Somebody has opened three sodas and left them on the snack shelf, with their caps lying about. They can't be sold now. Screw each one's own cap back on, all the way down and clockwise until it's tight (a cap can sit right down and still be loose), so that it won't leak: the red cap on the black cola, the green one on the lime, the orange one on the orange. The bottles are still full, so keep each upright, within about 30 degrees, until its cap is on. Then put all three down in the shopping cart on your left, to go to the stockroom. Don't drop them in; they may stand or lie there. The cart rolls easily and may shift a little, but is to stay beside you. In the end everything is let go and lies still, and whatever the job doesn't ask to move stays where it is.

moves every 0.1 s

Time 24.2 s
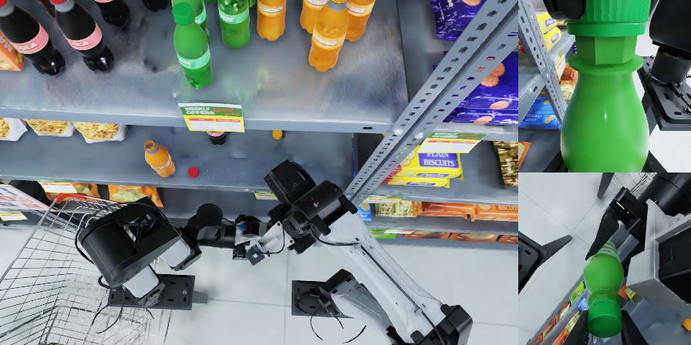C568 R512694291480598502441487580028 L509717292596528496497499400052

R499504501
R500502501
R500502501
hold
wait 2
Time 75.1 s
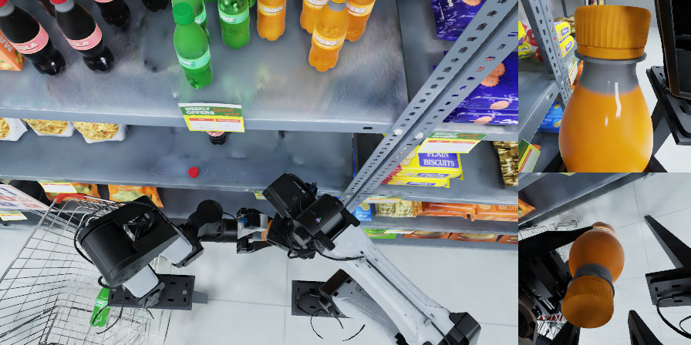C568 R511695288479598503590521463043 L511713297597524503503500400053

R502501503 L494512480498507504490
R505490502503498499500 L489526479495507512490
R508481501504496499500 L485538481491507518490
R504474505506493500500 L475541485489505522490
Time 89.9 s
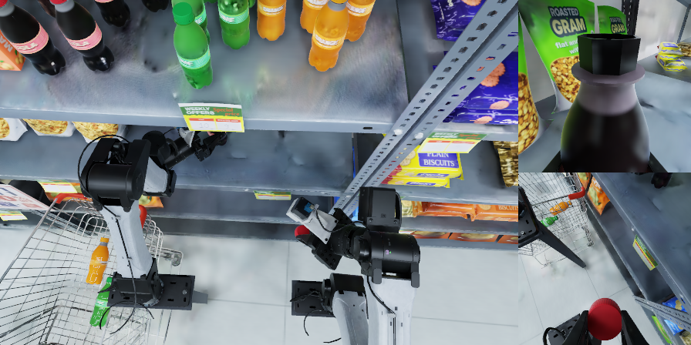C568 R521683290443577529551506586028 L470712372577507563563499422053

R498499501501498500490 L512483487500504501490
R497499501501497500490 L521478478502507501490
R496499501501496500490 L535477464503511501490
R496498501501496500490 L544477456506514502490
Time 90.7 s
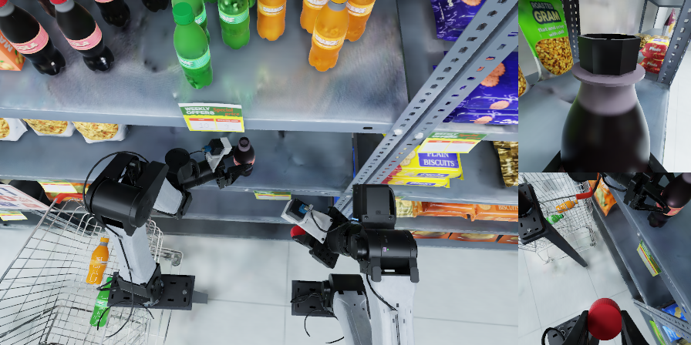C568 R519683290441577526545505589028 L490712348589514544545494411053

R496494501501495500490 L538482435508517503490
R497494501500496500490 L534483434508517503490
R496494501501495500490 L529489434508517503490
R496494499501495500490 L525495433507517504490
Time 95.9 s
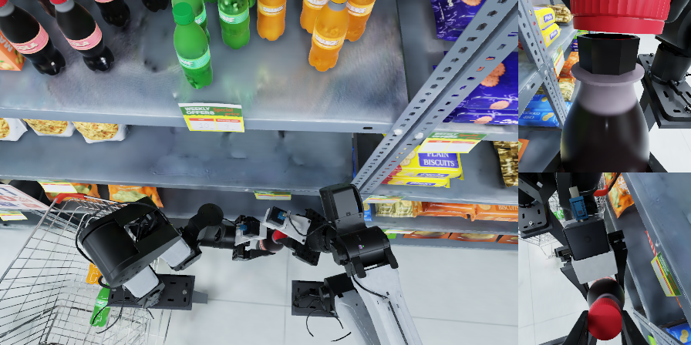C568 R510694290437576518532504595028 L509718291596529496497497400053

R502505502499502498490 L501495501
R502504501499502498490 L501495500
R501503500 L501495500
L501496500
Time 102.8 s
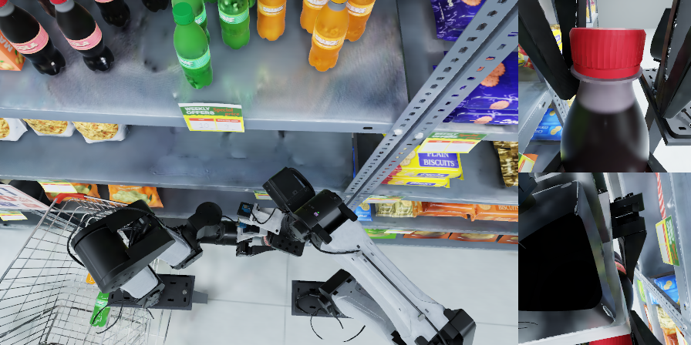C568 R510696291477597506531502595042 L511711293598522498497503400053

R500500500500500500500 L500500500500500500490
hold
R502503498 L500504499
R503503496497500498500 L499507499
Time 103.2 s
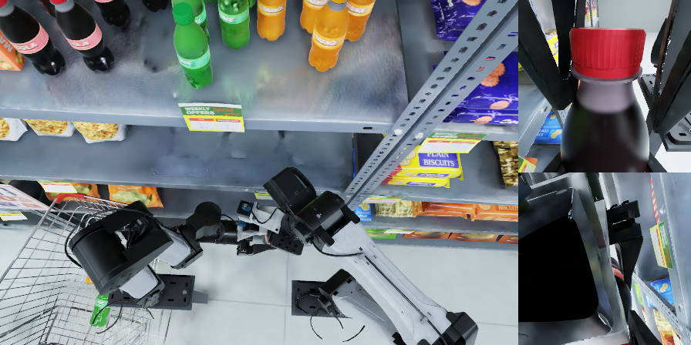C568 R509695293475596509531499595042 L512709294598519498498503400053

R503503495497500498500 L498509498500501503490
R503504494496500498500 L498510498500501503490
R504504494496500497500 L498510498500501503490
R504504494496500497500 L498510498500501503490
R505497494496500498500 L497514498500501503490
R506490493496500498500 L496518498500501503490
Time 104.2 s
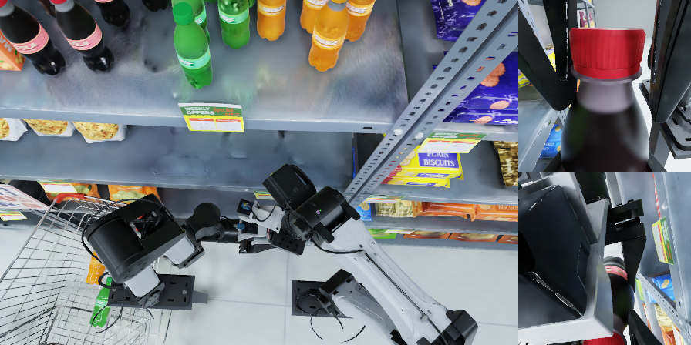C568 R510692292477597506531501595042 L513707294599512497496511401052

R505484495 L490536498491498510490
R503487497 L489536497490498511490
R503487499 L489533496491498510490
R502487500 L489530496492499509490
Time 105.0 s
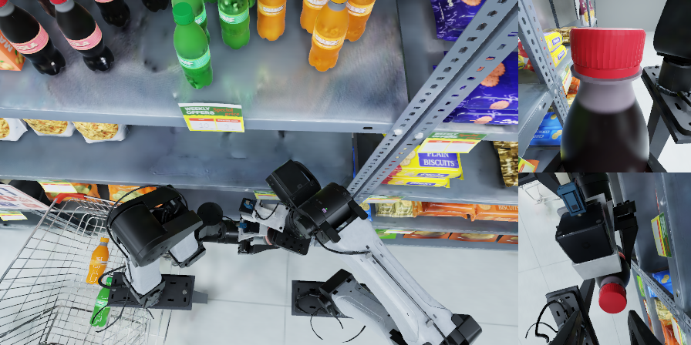C568 R512687290479598505531502595042 L512715295598518497496506400052

R499494500 L492512496497498503490
R499494500 L492512496497499504490
R499494500 L492512496497499503490
R499494500 L492510496497499503490
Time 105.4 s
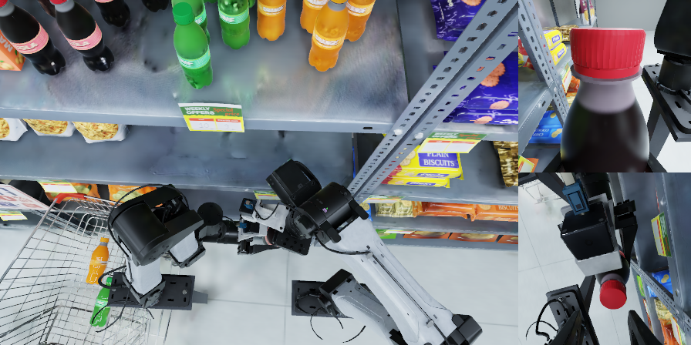C568 R512687290479598505531502595042 L512715295598519497496505400052

R499496500 L493509496497499503490
R499498500 L496502498
hold
L500498501
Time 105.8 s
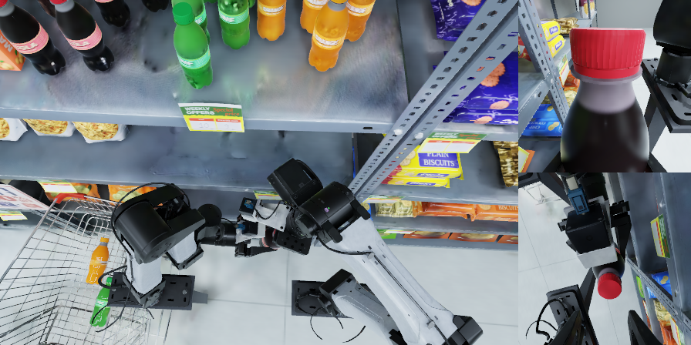C568 R512686291478597505530502595042 L510718294598522497496502400052

L500498500
L500498500
L500498500
L500498501
L501497501
L500498501
L500498501
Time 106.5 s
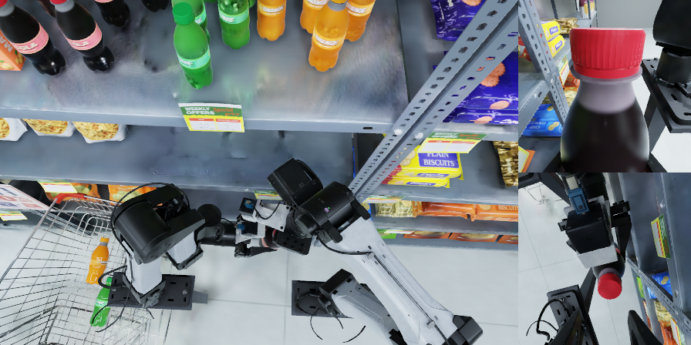C568 R512686290478597505530502595042 L510718294598522497497502400052

hold
hold
R500499500 L490511502496498506490
L480523503492497513490
R501498500501500501500 L469531505488495518490
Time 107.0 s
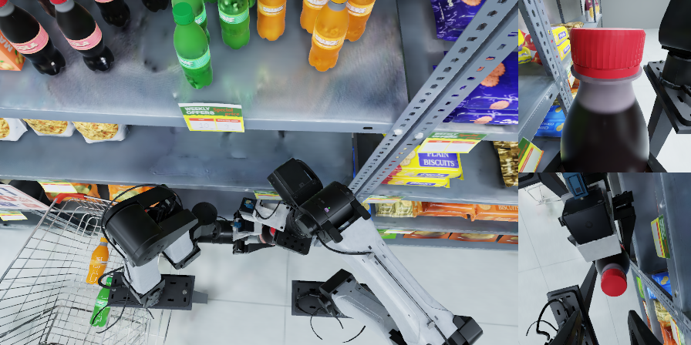C568 R512686291477597505530502595042 L508715297598521503501507400052

R501498500 L461544501482495524490
R502497500 L453555496476494528490
R502496500501499502500 L447560491472494529490
R502495500502499502500 L441560487469492529490
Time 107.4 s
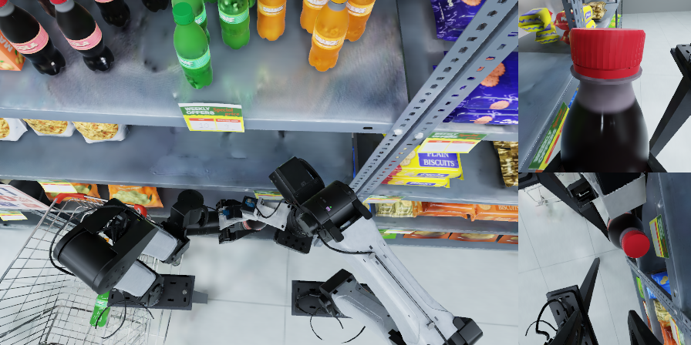C568 R512686291477597505531502595042 L498717306594531515513507401052

R502495499502499503500 L437558482467492528490
R502494499502498503500 L434554477465491528490
R503494499502499503500 L430550475464489527490
R502494499502499502500 L422542476464486526490
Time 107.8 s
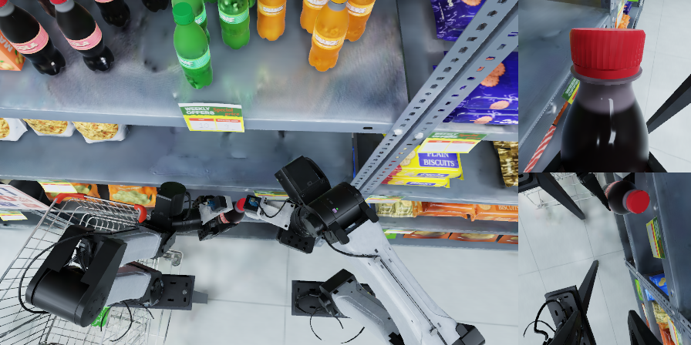C568 R513684291475596507531501595042 L480726312582551526530501405052

R502494498502498502500 L413535477465483527490
R503494499502498502500 L403531474464480527490
R503494499502499503500 L396528469462478526490
R503494499502499503500 L391525462461477524490
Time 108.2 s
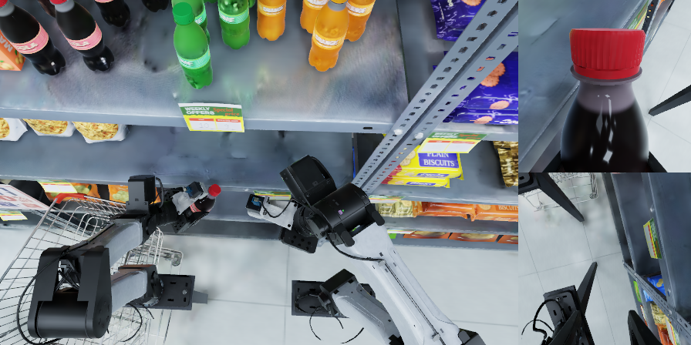C568 R514683292473596509531500595042 L456730320561568540552503415052

R502494498502499503500 L390522456460478521490
R502494498502499502500 L396521448460480516490
R502494498502499502500 L411523442461484510490
R502494499502499502500 L436528438464489502490
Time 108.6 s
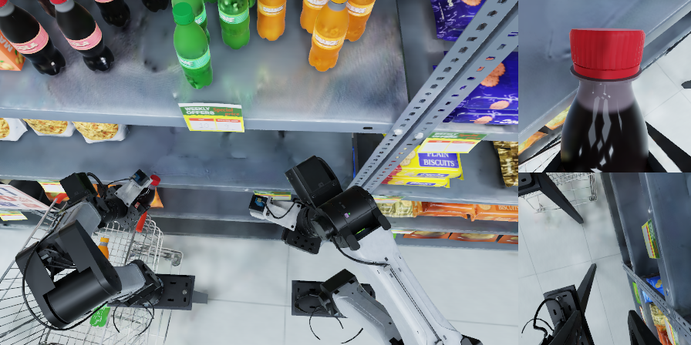C568 R515681291472595510531499595042 L412734322523587543577511437052

R503495499502499502500 L450531441467490496490
R503495499502499502500 L458538445471490492490
R502495498502499503500 L460544449474489491490
R502494498502498503500 L471555451477489489490
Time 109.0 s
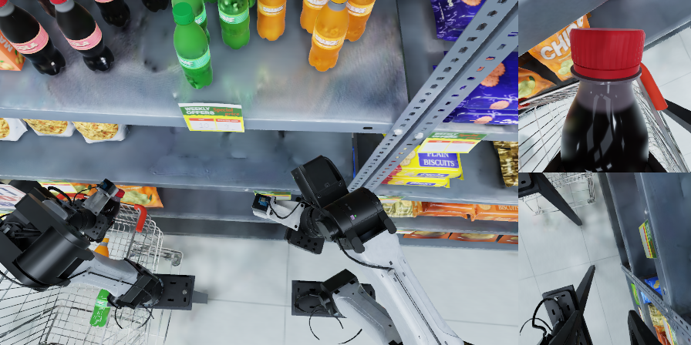C568 R516680292470595512531498595042 L386745313508595531586509451052

R502494498502498503500 L481563452479489487490
R501495498502498502500 L495572452480490484490
R501495498502499502500 L504577453481490483490
R501495498502499502500 L515580454483491482490
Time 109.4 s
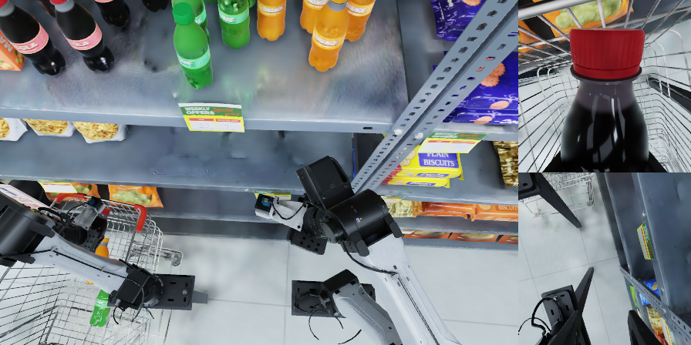C568 R516679292468594514531496595042 L371768304502598522593506463052

R502495499502499502500 L522581454484491481490
R502495499502499502500 L531579456485492480490
R501496498502499502500 L537576458486492480490
R501496498502499502500 L545570463487493479490
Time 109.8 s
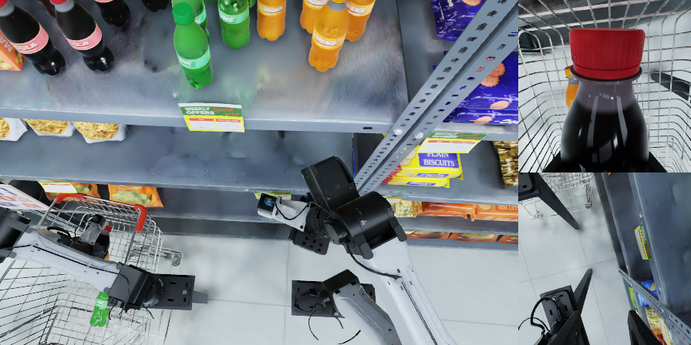C568 R517678292467593515531495595042 L366790297500599516596504472052

R501495498502499502500 L552565466488494478490
R501495499502499502500 L555555471489495477490
R501495499502499502500 L558547475490496476490
R501496498 L560539479491497476490
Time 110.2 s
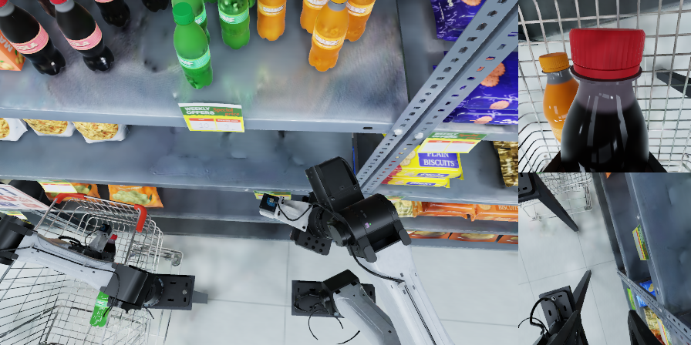C568 R518677292466593517531494595042 L364810292497599512597506476052

R501497498 L561534480492497475490
R500497498 L564524480491498474490
R500498499 L566515479491498473490
R500499499 L566508479491498473490
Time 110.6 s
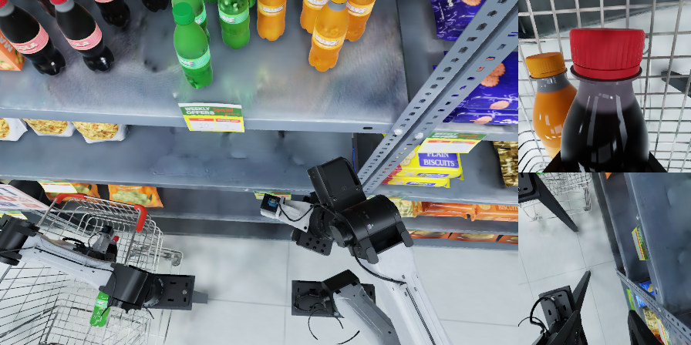C568 R518676292466592517531494595042 L363815293496599513597507477052

R500499499 L566507479491498473490
L566507479491499473490
L567507479491499473490
L565506480492499474490
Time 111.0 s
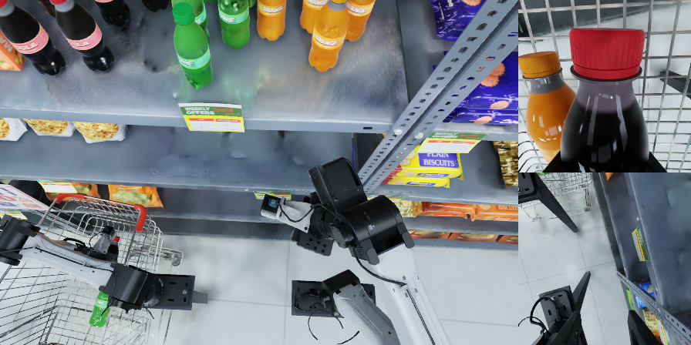C568 R518676292465592517530494595042 L364817292497599512597505477052

L561503481492499475490
L557501482492499476490
L551499484493500478490
L543498487494500481490
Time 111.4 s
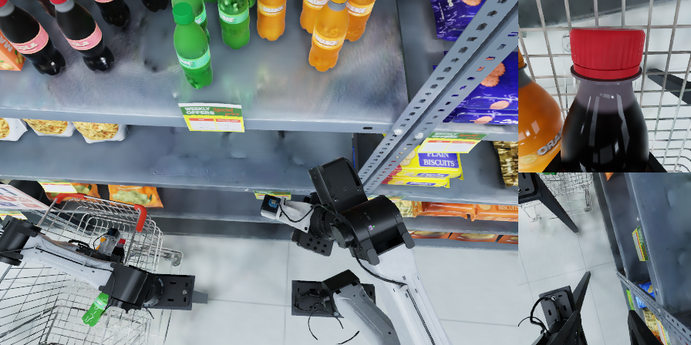C568 R518676292465592517530494595042 L370818290504600509598498478052

L537497490495500483490
L532497492496500485490
L529496493497500487490
L525497494498500489490
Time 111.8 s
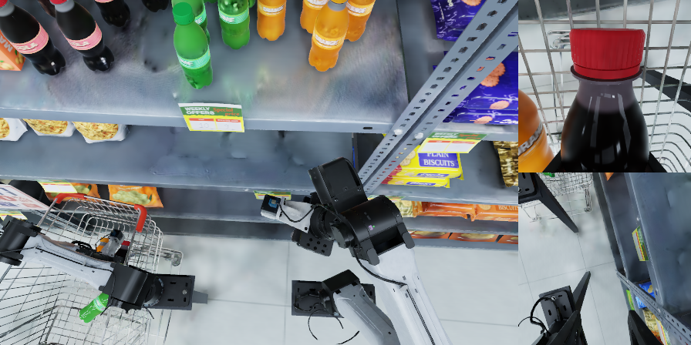C568 R518676292465592517530494595042 L374818288511599506597490479052

L519497496499500491490
L514497498499500493490
L510498499500501495490
L506499499
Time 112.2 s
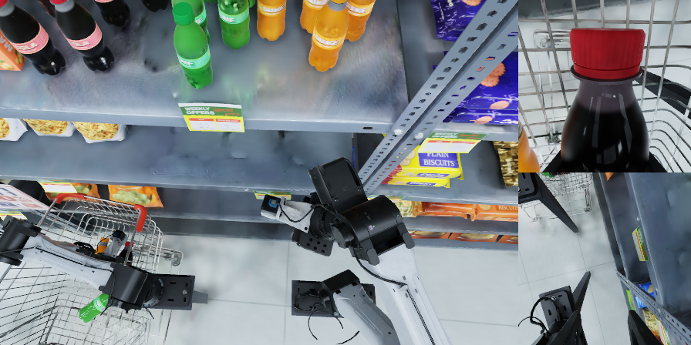C568 R518676292465592517530494595042 L378817287518598505596484479052

hold
hold
L498500500
L498500500
L498500500
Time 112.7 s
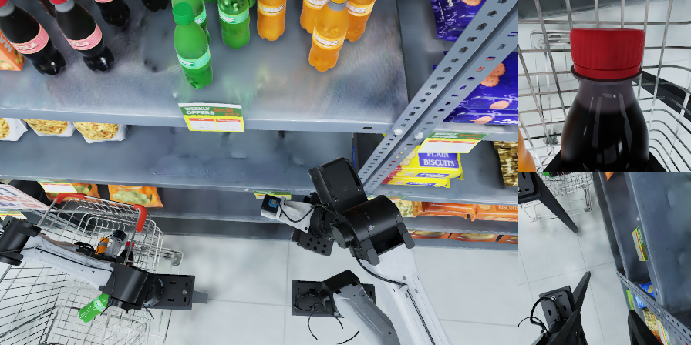C568 R518676292465592517530494595042 L379817287519598505596483479052

L498500500
L497505500
L498509500
L499514500
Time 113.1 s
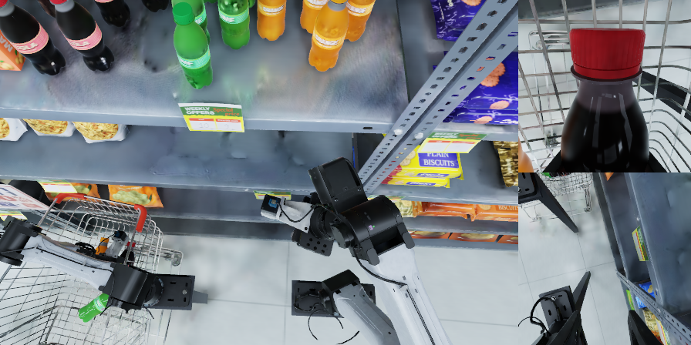C568 R518676292465592517530494595042 L379818287519598505596482478052

L499517500
L497515500
L496513500
L495513501
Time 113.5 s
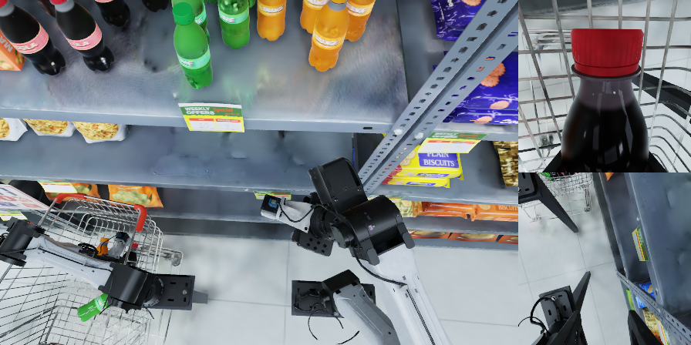C568 R518676292465592517530494595042 L380822287521598504596480478052

L495514501500500503490
L494513500500500504490
L494513500500500504490
L494511499500500504490
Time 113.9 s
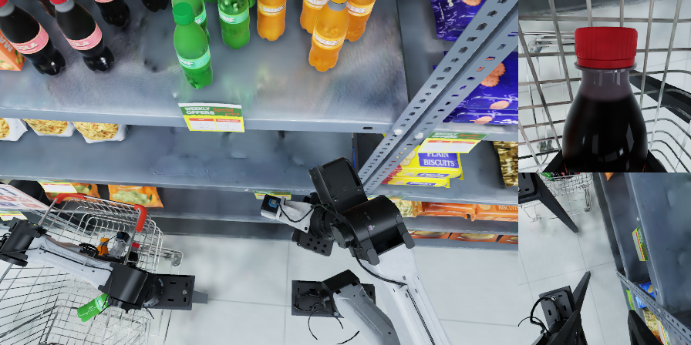C568 R518676292465592517530494595042 L380823287522597505595479478052

L494510499500500505490
L494509498499500505490
L493508498499500505490
L493508498499500505490
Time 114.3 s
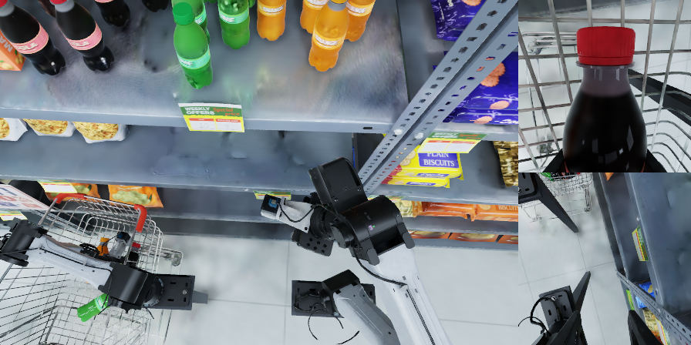C568 R518676292465592517530494595042 L381824287522597505595479478052

L493507498499500505490
L493507498499500505490
L493507498499500505490
L493507498499500505517
L493507498499500505517
L494506498499500504513
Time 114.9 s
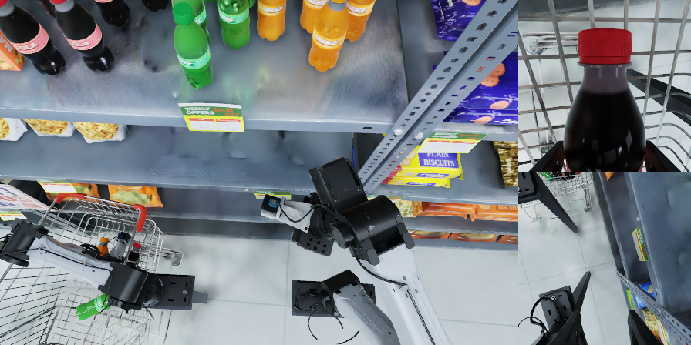C568 R518676292465592517530494595042 L380825287520598506596481478068

L494503498498500503500
L495501498
L497500498
L498492498
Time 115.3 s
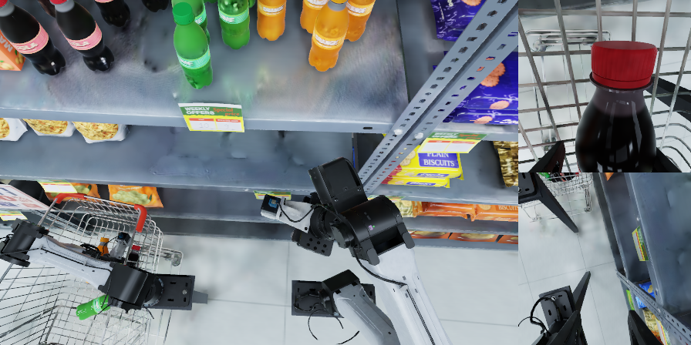C568 R518676292465592517530494595042 L379826287518598505596483478068

L498483497499500499500
L496470497499500498500
L493457498
L489444500500500498500
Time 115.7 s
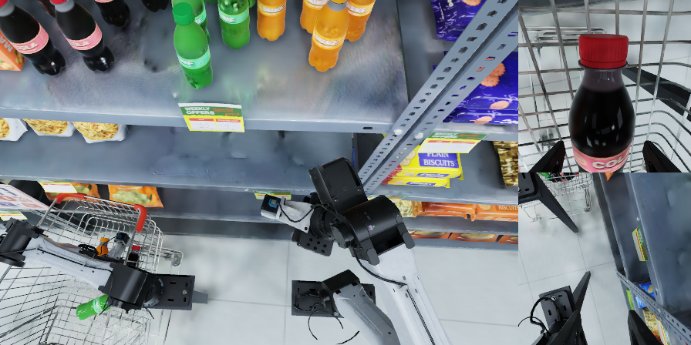C568 R518676292465592517530494595042 L381820286520598503596481479068

L491438501500500497500
L496430501499500496500
L501424500499500495500
L505420499499500495500
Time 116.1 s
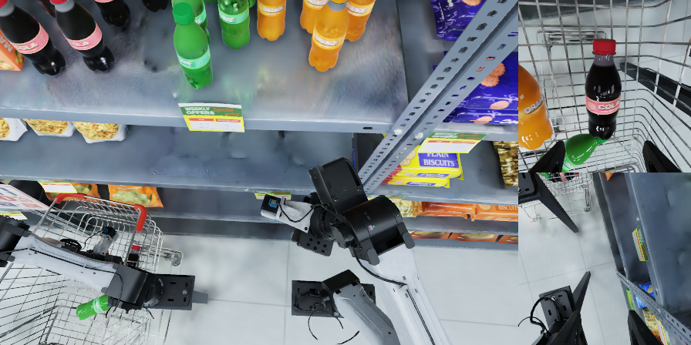C568 R518676292465592517530494595042 L377798286520598503596481479068

L505419500500500496500
L507426500500500496500
L508432500500500497500
L511442499500500497500
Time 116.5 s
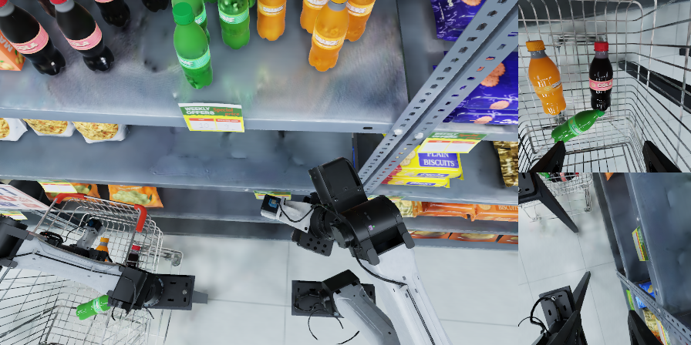C568 R518676292465592517530494595042 L375776287517598504596484479068

L514448498500500496500
L512458499500500497500
L509464500501500499500
L509476500
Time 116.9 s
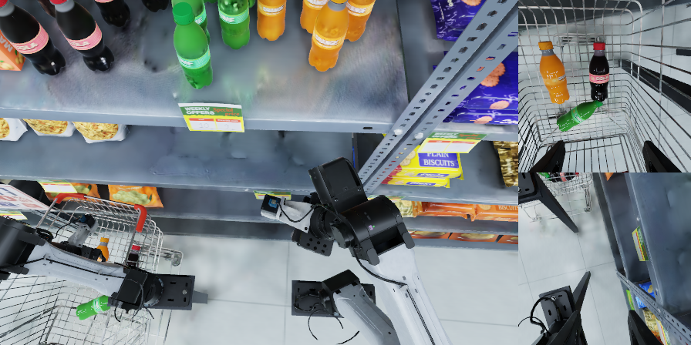C568 R518676292465592517530494595042 L375765287516599504597485479068

L509484500
L507491500
L507493501
L505493501
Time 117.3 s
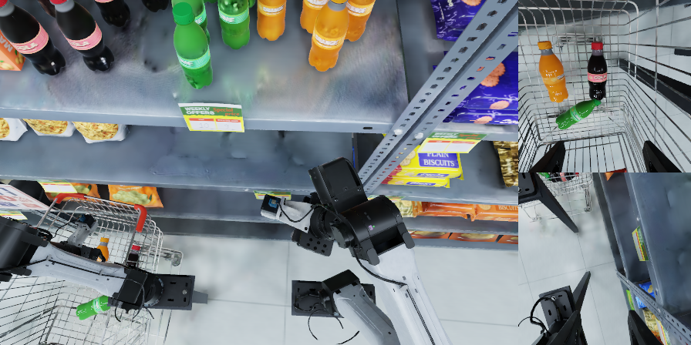C568 R518676292465592517530494595042 L376762287517598504597485479068

L505493501
L504493502
L502495502
L501497502
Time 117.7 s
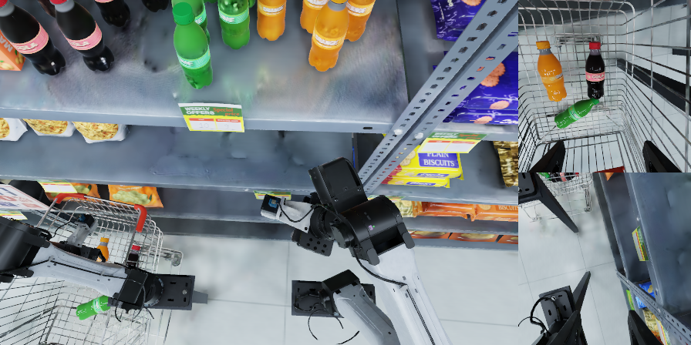C568 R518676292465592517530494595042 L377761286517598504596484479068

L502499502
L501500502
hold
hold
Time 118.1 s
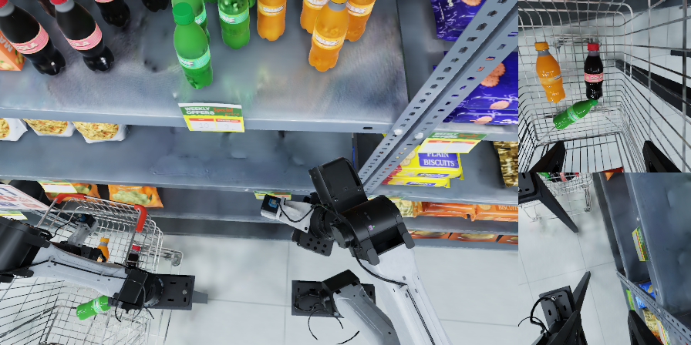C568 R518676292465592517530494595042 L377761286518598504596483479068

hold
hold
hold
hold
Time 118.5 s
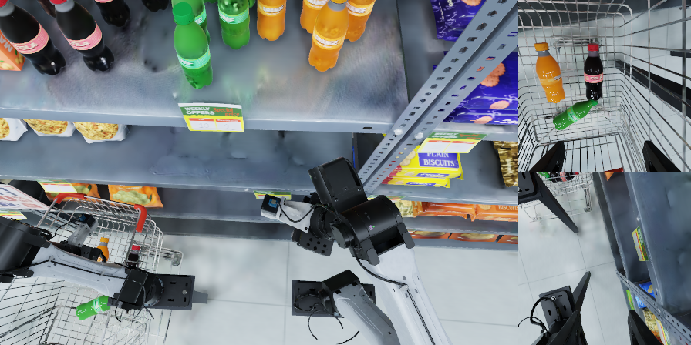C568 R518676292465592517530494595042 L377761287518598505596483479068

hold
hold
hold
hold
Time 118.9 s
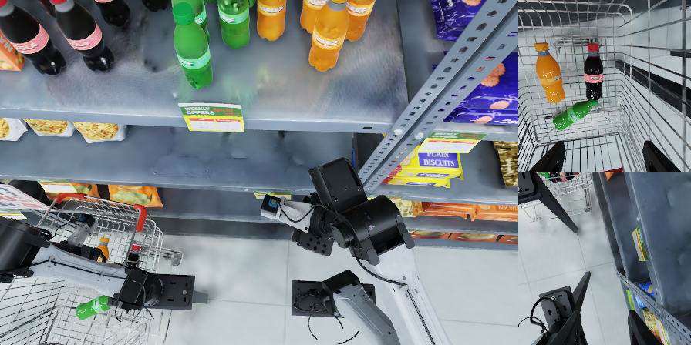C568 R518676292465592517530494595042 L377761287518598505596483479068

hold
hold
hold
hold
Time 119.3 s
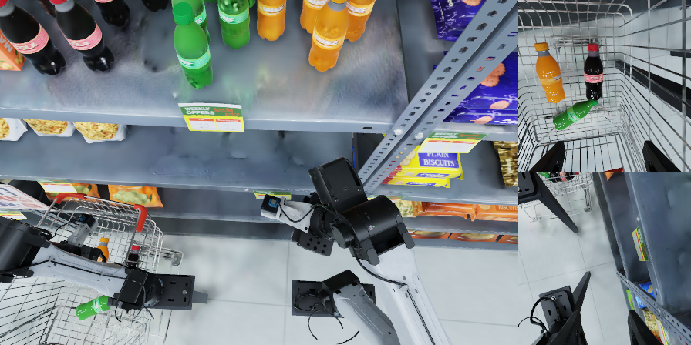C568 R518676292465592517530494595042 L377761287518598505596483479068

done
